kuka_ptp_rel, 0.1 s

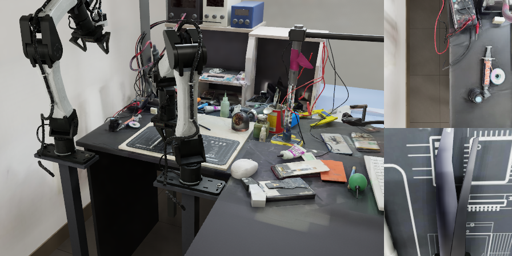R joints 41 92 52 -51 0 42, 190 -65 24, -1 -1 -100, -1 -100 1, 14. L joints 12 77 99 -84 5 10, 274 270 302, 46 1 -89, 0 -100 -1, 94. Camera -904 -612 619, 84 35 -41, 39 -92 0

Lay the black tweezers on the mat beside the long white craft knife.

R: PTP_REL {A1 -0.08, A2 -0.25, A3 0.84, A4 -1.52, A5 0.15, A6 -0.12}
R: GRIP(37.0)
